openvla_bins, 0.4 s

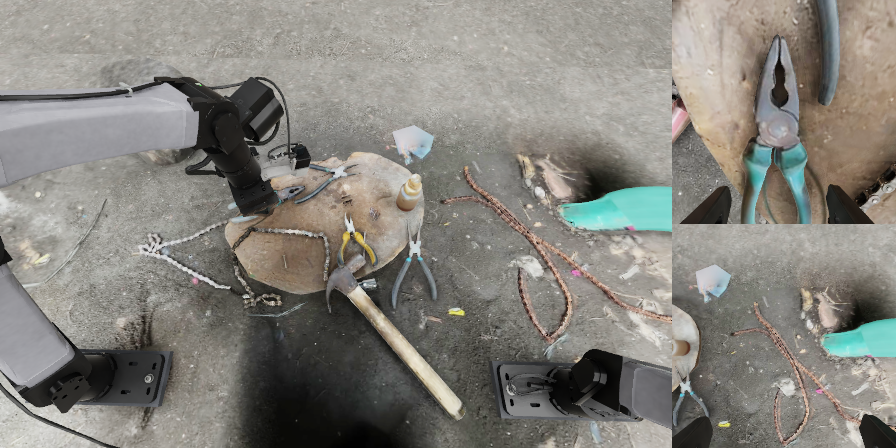R 404 -117 306, 1 -12 99, 100 2 0, 92. L -146 -51 601, 9 36 93, 41 83 -37, 63. Camera 808, 0 -40 -92

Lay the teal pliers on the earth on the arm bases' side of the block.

128 128 128 128 128 128 255 128 131 134 124 126 129 173
